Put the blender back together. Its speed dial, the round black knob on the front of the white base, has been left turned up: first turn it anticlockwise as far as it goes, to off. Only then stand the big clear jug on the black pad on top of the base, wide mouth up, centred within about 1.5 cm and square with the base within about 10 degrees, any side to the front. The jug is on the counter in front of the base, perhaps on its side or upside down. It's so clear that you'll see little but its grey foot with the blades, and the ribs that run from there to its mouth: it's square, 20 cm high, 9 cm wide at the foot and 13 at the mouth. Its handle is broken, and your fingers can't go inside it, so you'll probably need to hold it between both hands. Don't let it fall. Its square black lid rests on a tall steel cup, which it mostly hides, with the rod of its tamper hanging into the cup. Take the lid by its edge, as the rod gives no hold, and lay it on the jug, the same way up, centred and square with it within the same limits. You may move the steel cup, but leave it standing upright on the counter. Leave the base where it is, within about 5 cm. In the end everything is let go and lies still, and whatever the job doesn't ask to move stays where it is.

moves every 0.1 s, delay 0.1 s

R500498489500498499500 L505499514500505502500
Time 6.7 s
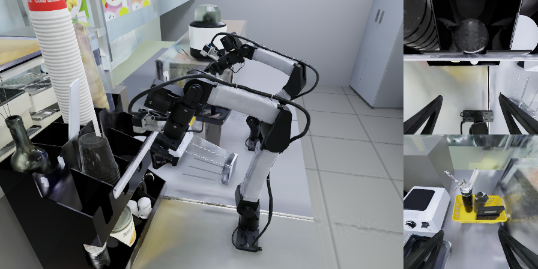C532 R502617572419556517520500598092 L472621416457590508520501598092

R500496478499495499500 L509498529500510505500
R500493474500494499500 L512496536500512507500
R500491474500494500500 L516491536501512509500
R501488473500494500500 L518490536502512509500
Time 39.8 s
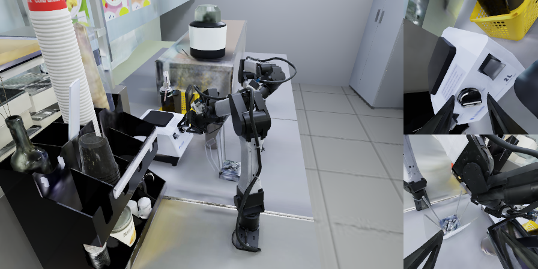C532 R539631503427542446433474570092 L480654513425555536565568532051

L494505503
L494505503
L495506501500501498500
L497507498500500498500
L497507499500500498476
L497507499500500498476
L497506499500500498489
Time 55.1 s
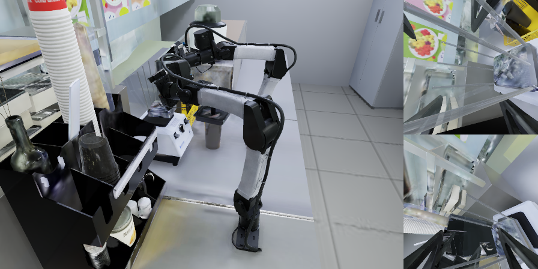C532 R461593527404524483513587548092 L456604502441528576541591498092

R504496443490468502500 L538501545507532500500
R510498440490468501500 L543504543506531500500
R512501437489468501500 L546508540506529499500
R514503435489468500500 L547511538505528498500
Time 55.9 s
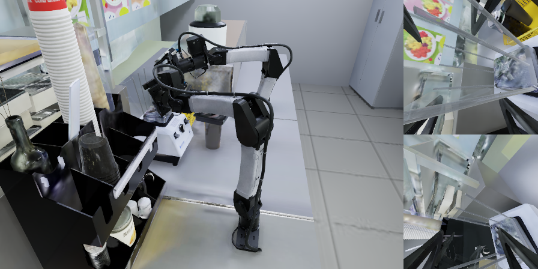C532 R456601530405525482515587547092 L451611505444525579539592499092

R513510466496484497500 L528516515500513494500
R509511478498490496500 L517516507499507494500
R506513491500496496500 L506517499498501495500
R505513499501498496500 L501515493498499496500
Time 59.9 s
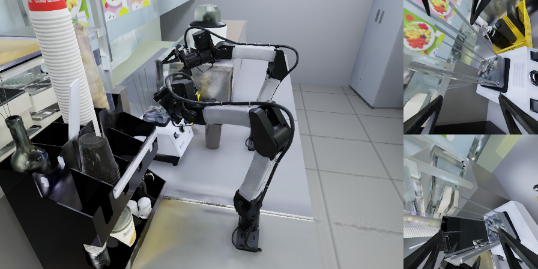C532 R464599537407531482520587545092 L465616498447524581556582513092

R512481505495502500500 L524506502514491480500
R511481504495502500500 L522506502514491480500
R511482504495502501500 L520506503515491481500
R512483504495502501500 L520507504515491481495
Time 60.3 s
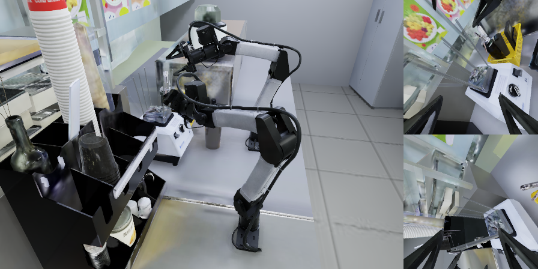C532 R468595539407532483523588542092 L474616499446521582567569526092

R512484505495502500500 L520508504515491480495
R513483506495502500500 L521508505516490478500
R514482506495502500500 L522507505518490477500
R515482506495502500500 L523507505518489477500
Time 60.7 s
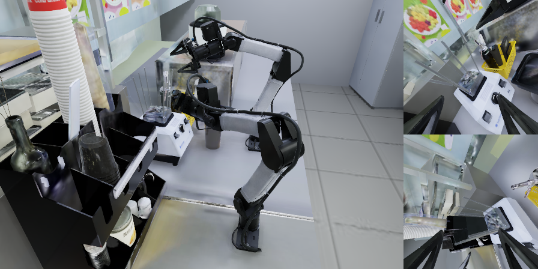C532 R474592542407535485527588539092 L484617502446516583577549541088

R515482505495502500500 L522508505518489476500
R515483505495502500500 L521508505519489476500
R515483505495502500500 L520508504519488476500
R515484505495502500500 L519512505518488476495
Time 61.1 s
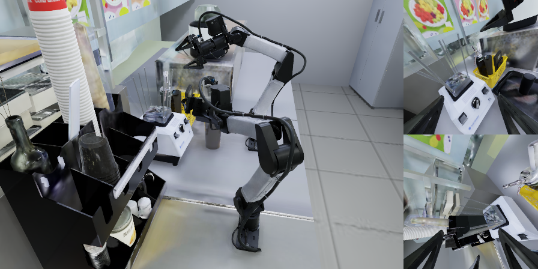C532 R479588544408536487529589536092 L493618505445512582582527551088

R515484505494502500500 L518515506517488476495
R515485505494503500500 L518515506517488476500
R515485504495503500500 L518516506516488476500
R515485504495503500500 L519517506516488477500
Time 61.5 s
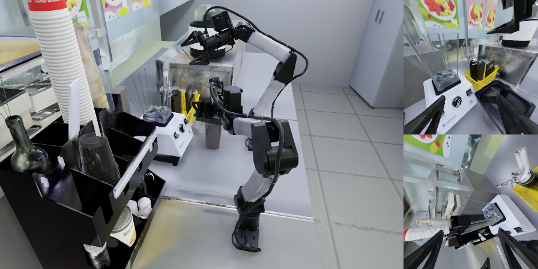C532 R485585547408538488533589532092 L502619507442507581581499558083

R514485505495503500500 L519517505517488477500
R514486505495502500500 L519518505516489477500
R514487505495502499500 L519518504516489478500
R511489503495502500500 L515515503514489481495
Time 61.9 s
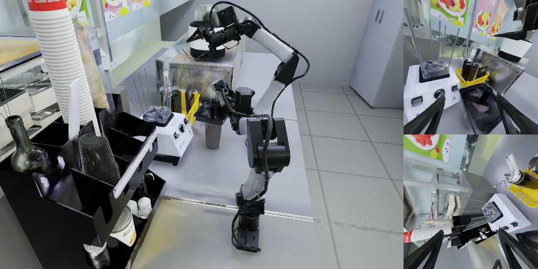C532 R491581549409539491536589528092 L511620510438504579575471560083

R507490501496501500500 L511514502511490484495
R505493501496501500500 L508513502510491486500
R505494502496501500500 L510510503510492488500
R504495502496502499500 L511509504509493488500
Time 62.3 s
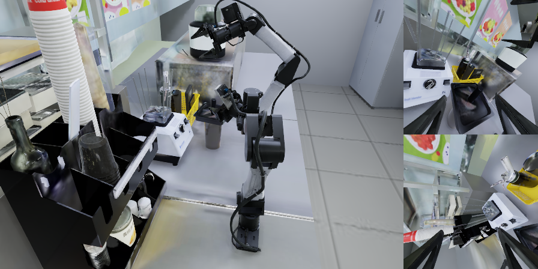C532 R495579550409540491536590525092 L516621511434502575565451558079

R504495502496502499500 L512507504509494489500
R503494502497502499500 L512503505510494489500
R502496503496502499500 L512500506511494489500
R502496505496502498500 L516503507514493486500
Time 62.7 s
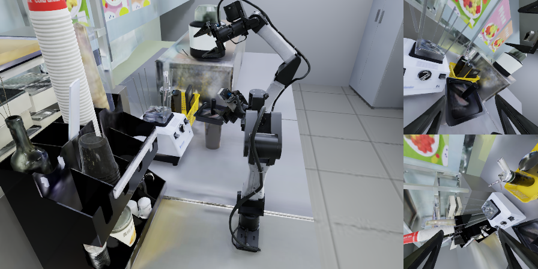C532 R498577551409540493538590523092 L520622512432501573558440555079

R503497506495503497500 L521503508518492483500
R506495505495503497500 L523508509519492481500
R508493505495503498500 L522511508519491480500
R509492505495503499500 L520513507520491479500
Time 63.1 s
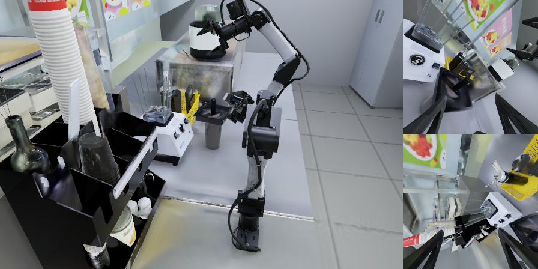C532 R502576553410543495542589519092 L527624515430500571546423545079

R508492504495503499500 L520513507521491479500
R508493503495503499500 L518516507521491480500
R508492503495503499500 L517519508520491480500
R507494504495503499500 L515522508519491481500
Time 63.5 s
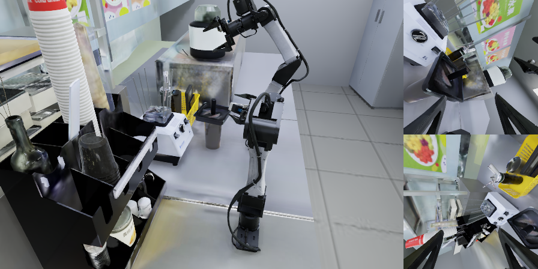C532 R509573554410543498542589515092 L533629517426500567528409530079

R504496504496502499500 L513520508519492483500
R501497503496501499500 L510516506516493486500
R499498502497501499500 L509515506513494489500
R498499502 L508512506512495490500
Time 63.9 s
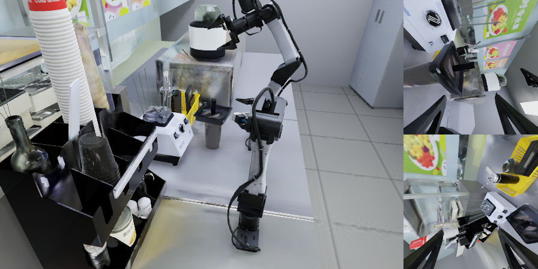C532 R513571555410543500543589512092 L536634519422500562512402515079

R498500503 L509513506509495492500
R497500503 L508512506508496493500
R497499503498500499500 L509511506508496493500
R496500503 L508511505507497494500
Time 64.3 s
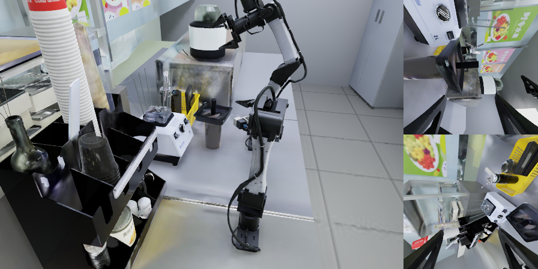C532 R514570555410543501543590510092 L537637520420500560504400506079

R495501503 L506510504504498496500
R494503503499500498500 L504509502501499499500
R494504502 L504507502
R494503503 L504509502
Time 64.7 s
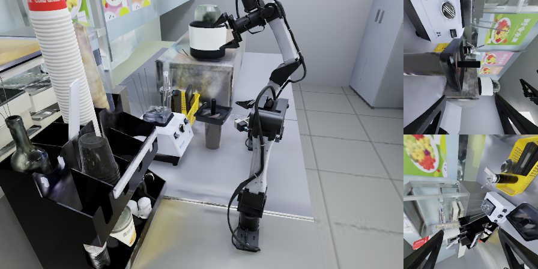C532 R515569555410543502543590509092 L538638521419500559500400500079

R494503503 L504510502497499501500
R494503503 L504510502496499501500
R493503503 L504510502496499501500
R493503503 L504508502
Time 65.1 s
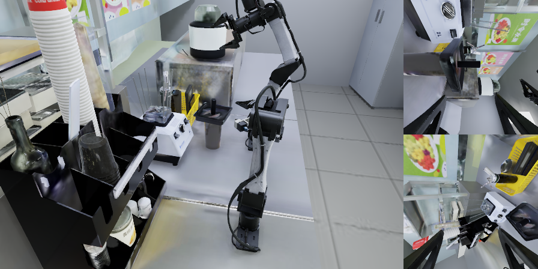C532 R515570555410544502544590509092 L538638521419500559500400501079

R494503503 L504506502
R494503503 L504506502
R494503503 L504505502
R494503503 L503504502
